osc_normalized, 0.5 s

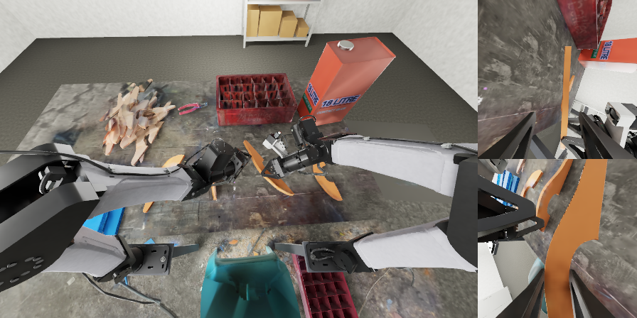R 268 -105 165, 1 64 -77, 51 -66 -55, 34. L 304 -21 170, 51 -61 -61, 38 -48 79, 63. Camera 50 9 683, 46 -2 -89, -1 -100 2

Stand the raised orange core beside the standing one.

[0.013, 0.005, 0.008, -0.001, -0.003, 0.005, 1.00, 0.005, -0.004, -0.008, 0.000, -0.002, 0.000, -0.40]
